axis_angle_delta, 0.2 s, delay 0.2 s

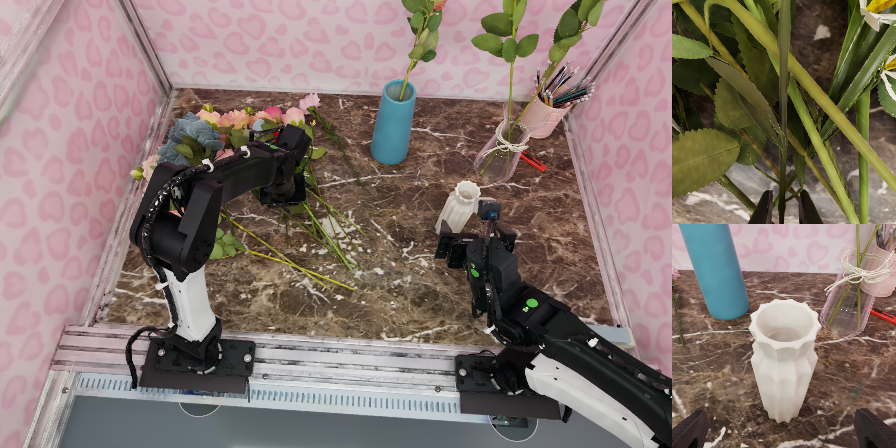R 254 -209 157, 92 2 -39, 3 -100 2, 92. L 360 180 36, 24 5 -97, 16 -99 -1, 17. Camera -122 28 871, 46 3 -89, 6 -100 0

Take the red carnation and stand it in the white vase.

right gripper: 9.1
left position: 0.0 0.0 0.0; rotation: -0.03 -0.54 -0.84 0.2; gripper: 0.0
